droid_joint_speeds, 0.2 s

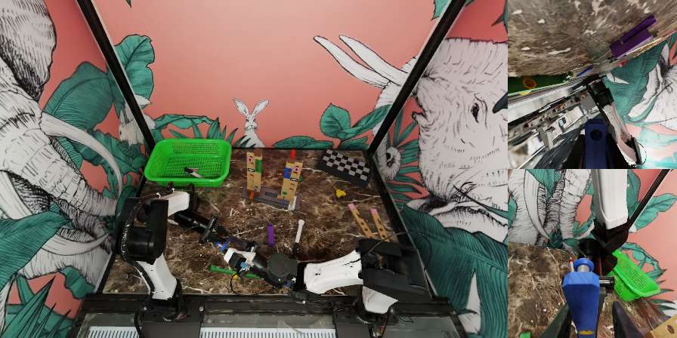R joints 80 96 36 61 21 -28, 143 128 208, 53 85 -1, 75 -47 46, 38. L joints -4 101 53 -66 62 -32, 203 140 110, -27 -87 -41, 76 -46 46, 19. Camera -122 54 879, 64 0 -77, 1 -100 1

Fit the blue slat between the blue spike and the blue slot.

[0.00, 0.01, 0.02, -0.01, 0.00, 0.00, 0.60, 0.00, 0.00, 0.00, 0.00, 0.00, 0.00, 1.00]
